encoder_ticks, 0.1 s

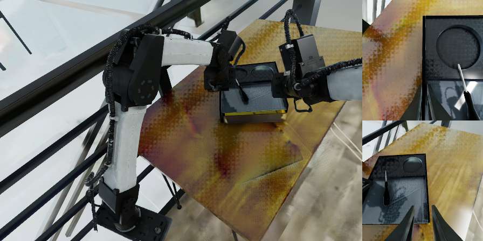R joints 38 119 85 -7 16 16, 476 -2 127, 75 22 -62, 26 -97 -4, 30. L joints -17 124 93 -33 -17 -29, 506 207 67, 50 16 -85, 29 -96 -1, 10. Camera -91 -2 572, 58 41 -71, 39 -90 -20
2478,3401,3020,1971,2235,2230,30,1854,3457,3109,1676,1851,1715,10

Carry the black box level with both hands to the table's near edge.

2453,3502,3161,1850,2203,2202,30,1857,3458,3103,1668,1871,1721,8
